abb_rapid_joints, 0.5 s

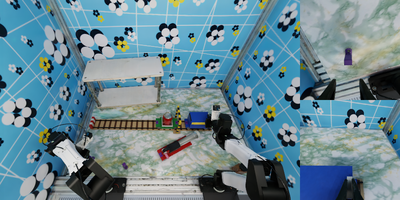R joints -3 71 27 18 -1 -3, 369 -319 138, 90 -3 -44, -2 -100 4, 9. L joints 53 67 50 -70 8 72, 128 436 109, 13 -4 -99, -34 -94 -1, 39. Camera -115 62 894, 64 1 -77, 0 -100 -1
T_ROB_R: MoveAbsJ [-2.9,71.2,27.2,17.6,-0.5,-3.0], vmax, fine, tool0;
T_ROB_R: g_MoveTo 8.9;
T_ROB_L: MoveAbsJ [53.1,67.4,50.1,-69.8,7.6,72.4], vmax, fine, tool0;
T_ROB_L: g_MoveTo 39.5;

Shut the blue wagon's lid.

T_ROB_R: MoveAbsJ [-2.9,72.1,25.7,20.5,-1.9,-3.3], vmax, fine, tool0;
T_ROB_R: g_MoveTo 32.8;
T_ROB_L: g_MoveTo 38.6;
